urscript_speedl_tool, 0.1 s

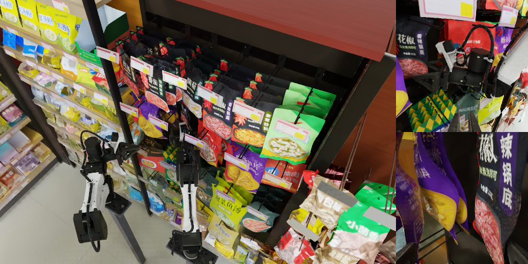R -89 1117 935, -25 -5 97, 97 1 25, 92. L -274 1030 750, 96 1 29, 29 -10 -95, 9. Camera 2273, 0 77 63, 100 0 0

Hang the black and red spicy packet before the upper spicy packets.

speedl(in_tool([0.000, 0.020, 0.017, -0.28, 0.03, -0.01]), a=5) # right
rq_move(3) # right
speedl(in_tool([0.000, 0.000, 0.000, 0.00, 0.00, 0.00]), a=5) # left
rq_move(228) # left
